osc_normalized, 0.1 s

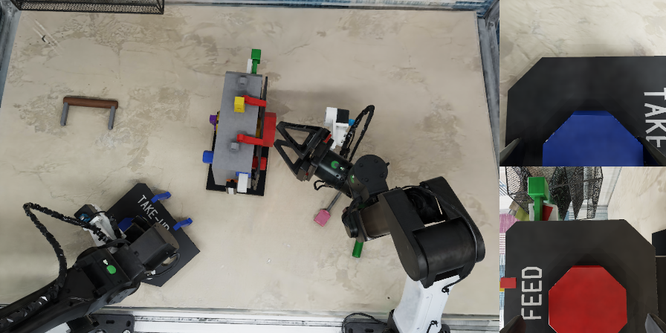R 370 -73 131, 54 84 0, 0 0 -100, 93. L 184 229 40, 51 21 -84, 65 -73 22, 81. Camera 33 -11 1002, 30 0 -95, 3 -100 1

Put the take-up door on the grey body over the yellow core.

[0.000, 0.000, 0.000, 0.000, 0.000, 0.000, -1.00, 0.000, 0.000, 0.000, 0.006, 0.002, -0.001, -0.73]
